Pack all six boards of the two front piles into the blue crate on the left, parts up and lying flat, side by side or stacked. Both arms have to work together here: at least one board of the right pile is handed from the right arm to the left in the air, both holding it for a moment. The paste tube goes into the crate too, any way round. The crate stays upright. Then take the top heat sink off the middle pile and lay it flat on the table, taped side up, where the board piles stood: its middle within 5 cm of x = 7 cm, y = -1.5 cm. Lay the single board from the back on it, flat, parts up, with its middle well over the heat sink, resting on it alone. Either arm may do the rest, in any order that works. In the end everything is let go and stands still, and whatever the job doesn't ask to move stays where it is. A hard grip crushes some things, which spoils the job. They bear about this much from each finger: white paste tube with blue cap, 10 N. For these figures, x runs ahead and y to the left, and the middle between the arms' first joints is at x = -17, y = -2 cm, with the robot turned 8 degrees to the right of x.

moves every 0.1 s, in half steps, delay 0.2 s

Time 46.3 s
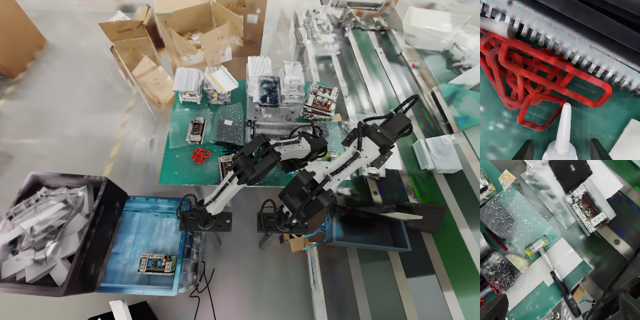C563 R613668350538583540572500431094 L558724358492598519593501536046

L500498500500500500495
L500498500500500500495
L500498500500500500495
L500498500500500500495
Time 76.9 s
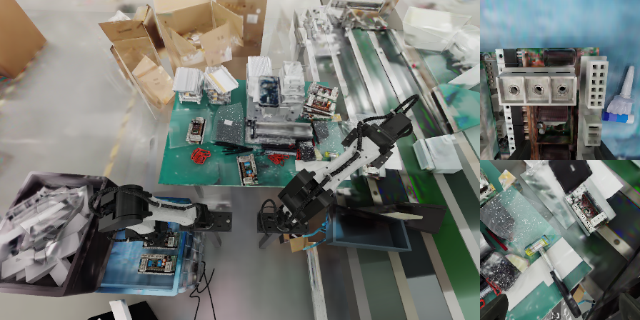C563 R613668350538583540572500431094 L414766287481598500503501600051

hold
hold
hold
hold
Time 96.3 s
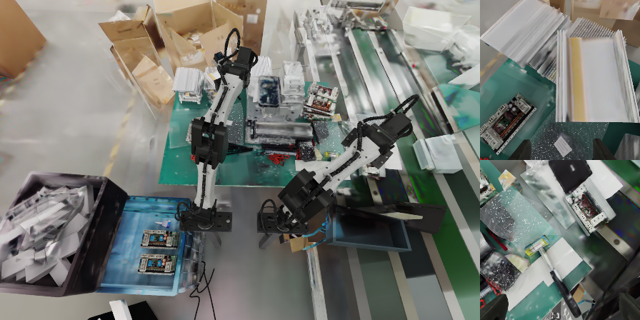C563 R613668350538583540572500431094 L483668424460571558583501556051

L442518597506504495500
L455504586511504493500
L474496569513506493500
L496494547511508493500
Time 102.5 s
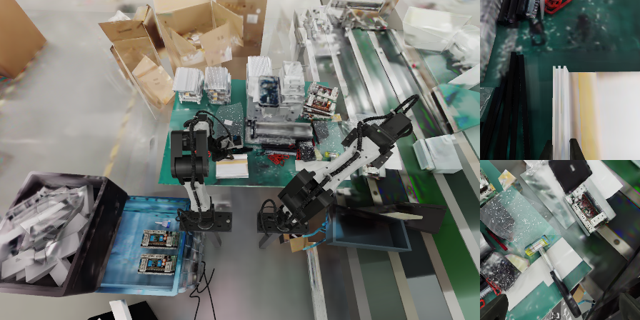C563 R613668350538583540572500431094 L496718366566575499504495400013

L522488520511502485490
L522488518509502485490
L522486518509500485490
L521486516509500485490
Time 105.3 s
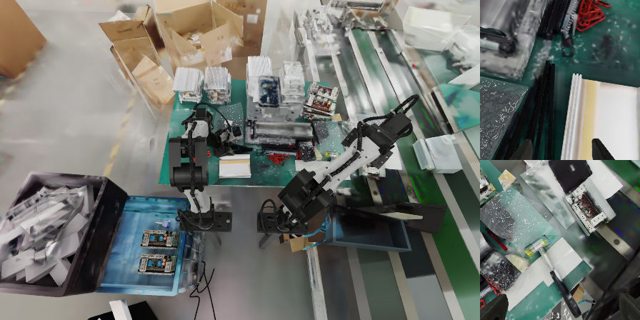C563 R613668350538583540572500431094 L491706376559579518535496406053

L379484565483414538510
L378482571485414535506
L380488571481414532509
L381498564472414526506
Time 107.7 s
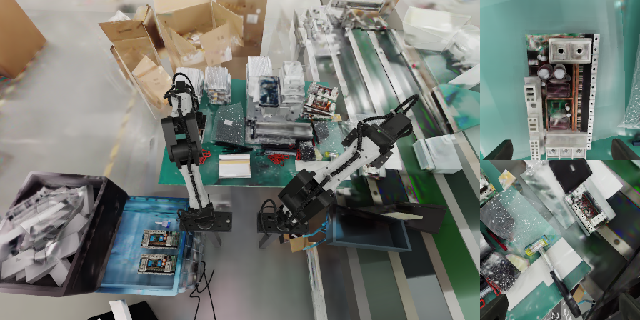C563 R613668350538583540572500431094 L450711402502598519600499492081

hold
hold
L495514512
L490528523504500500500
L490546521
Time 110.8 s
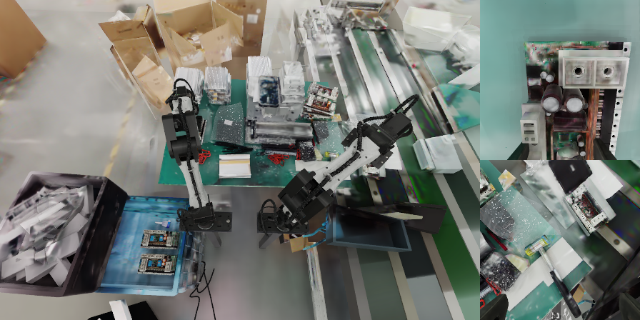C563 R613668350538583540572500431094 L449719403502599515600499492051

L584368422512482503490
L618408379506482501490
L632446360500484500490
L625470365498480500490
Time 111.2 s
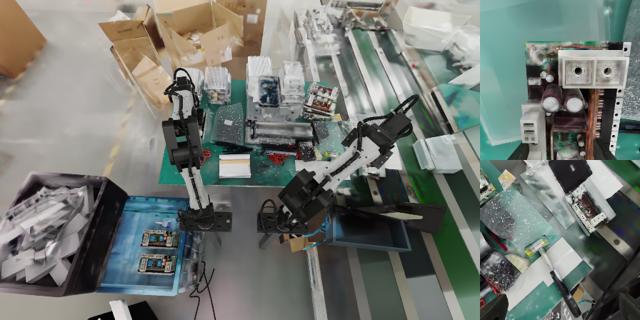C563 R613668350538583540572500431094 L458701395501598521600500497051

L611476370500476502490
L608474376504474502490
L606472380506474501490
L599490393508482501490
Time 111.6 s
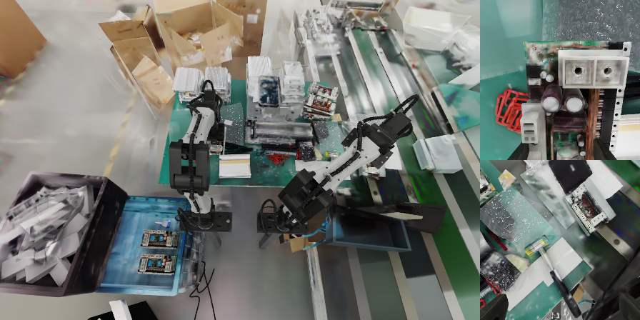C563 R613668350538583540572500431094 L483700371502598518600499499051

L592512406508490499490
L551542441508490501490
L520556480510486501490
L499546510514484501490
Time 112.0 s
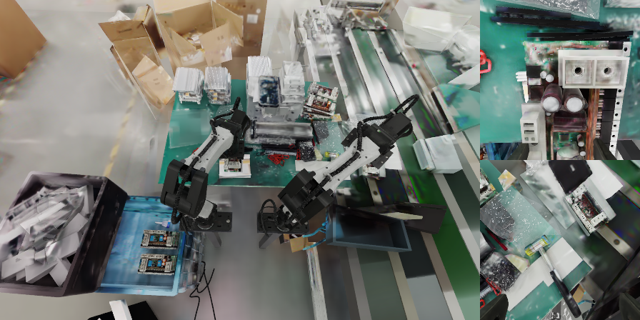C563 R613668350538583540572500431094 L498704355501599515600499496051

L498532518514488501490
L500514522514492499490
L502502520512494499490
L502496518510494501490
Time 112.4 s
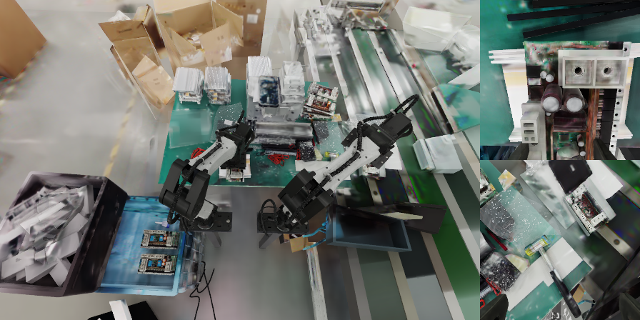C563 R613668350538583540572500431094 L497712353500599515600500500051

L501494516510494501490
L499494514508494501490
L499494514508494501490
L499494512506496501490
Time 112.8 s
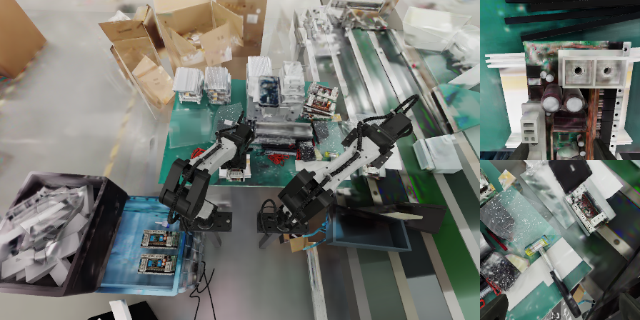C563 R613668350538583540572500431094 L497712354500599517600499501051

L499496508
L499496506
L500496504
L502496502
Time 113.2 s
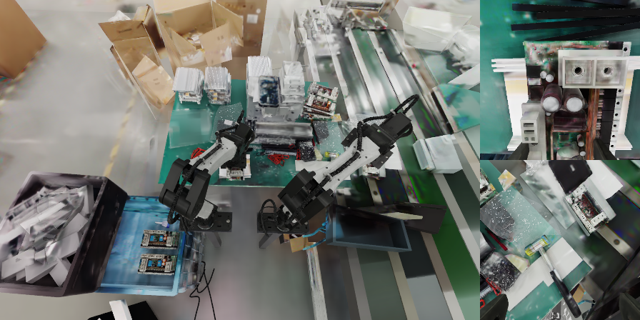C563 R613668350538583540572500431094 L497712355499598519600500503051

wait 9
L502504504
L503510506504500498490
L502516504502500498490
L500522498
L497524492498500502522
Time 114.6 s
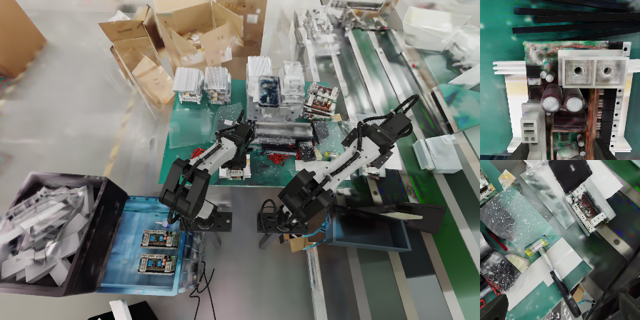C563 R613668350538583540572500431094 L497712356500598521600499503051

L495524488496502502522
L495518490496500502520
L493518489494500503500
L493520487494500503500
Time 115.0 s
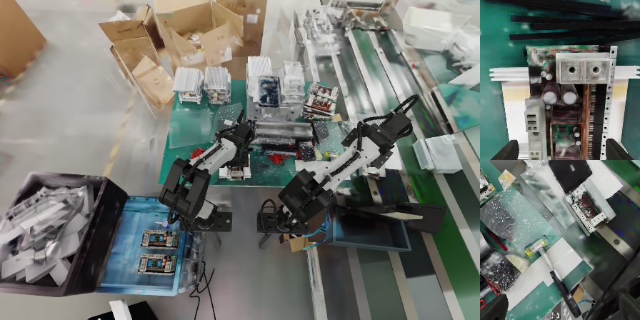C563 R613668350538583540572500431094 L498712357501597523600498503072

L493520487492500503500
L488490473489500507500
L481458464483502510500
L471408462485502507510
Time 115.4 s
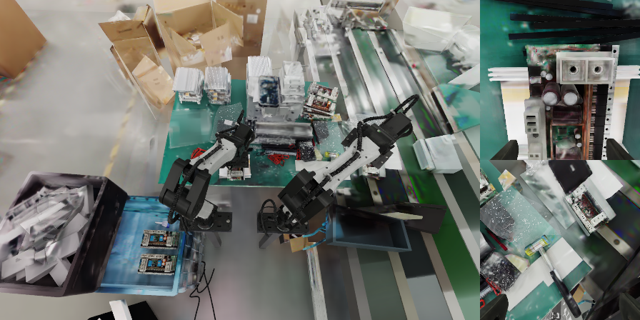C563 R613668350538583540572500431094 L497713356500598522600499503072

L463364465490504505510
L461356471496504500514
L457370468498502500509
L463412465494502503508
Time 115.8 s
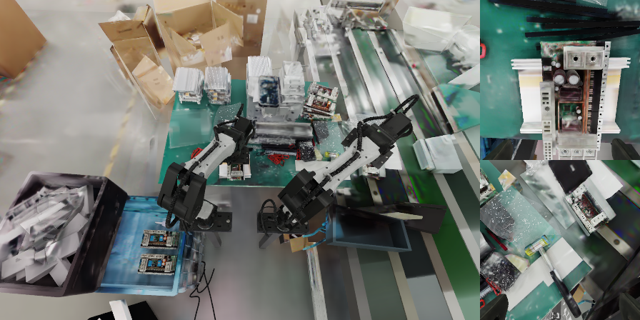C563 R613668350538583540572500431094 L495697356500598522600499504085

L473438468492504501500
L482462473492504501500
L488472477494504501500
L494480478496504498500
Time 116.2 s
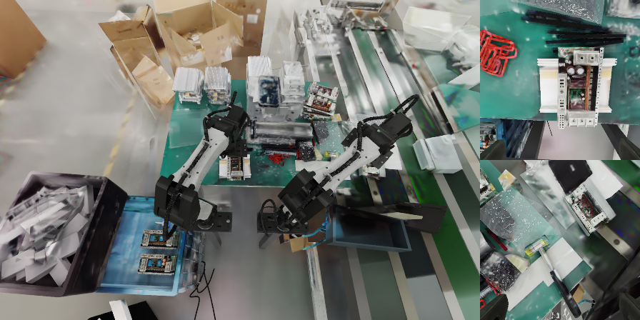C563 R613668350538583540572500431094 L491687355499597523600500505093

L494480482
L497480484
L497480484
L499482488
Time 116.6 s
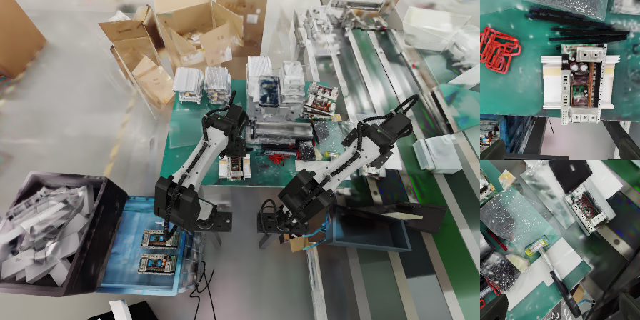C563 R613668350538583540572500431094 L490687354498598521600501504093

L499488492
L500494496
L500500498
hold
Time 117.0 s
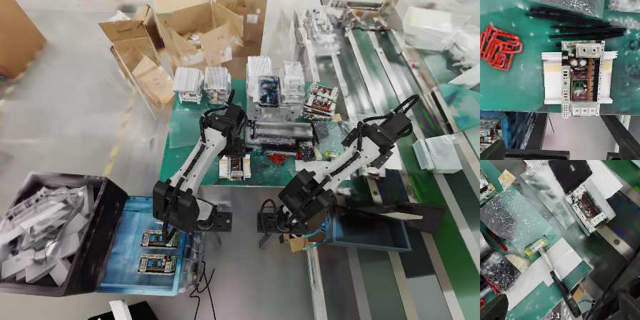C563 R613668350538583540572500431094 L490685352500598521600500503093

hold
hold
hold
hold
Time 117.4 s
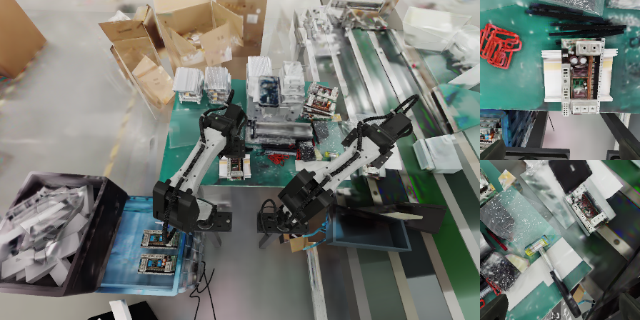C563 R613668350538583540572500431094 L490685352500598520600499503093

hold
hold
hold
hold
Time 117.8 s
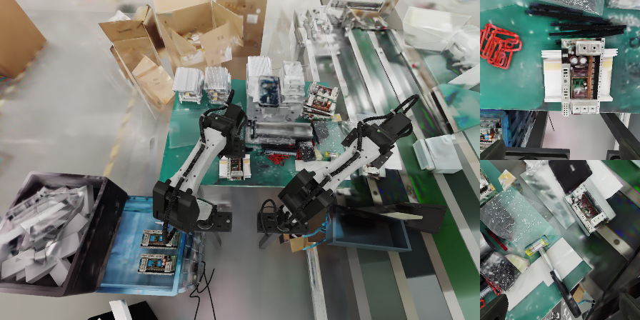C563 R613668350538583540572500431094 L490685352500598520600499503093

hold
hold
hold
hold
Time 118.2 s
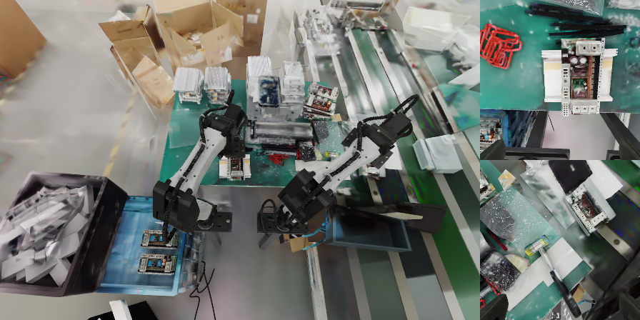C563 R613668350538583540572500431094 L490685352500598520600499503093

done
